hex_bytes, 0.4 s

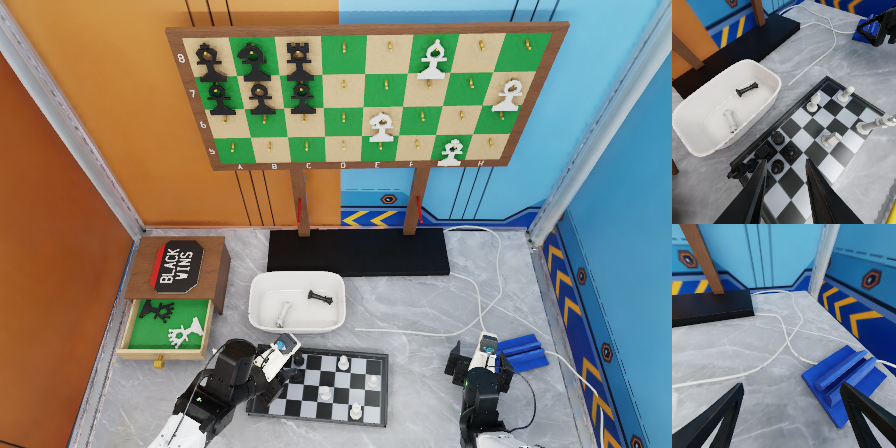R 324 1049 362, 30 39 87, 95 -6 -30, 94. L -117 983 311, 53 67 52, 66 6 -75, 40. Camera 1129, -1 82 57, 100 1 0

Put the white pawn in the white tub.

80080080080080080000098F9AC93869A7F5952941
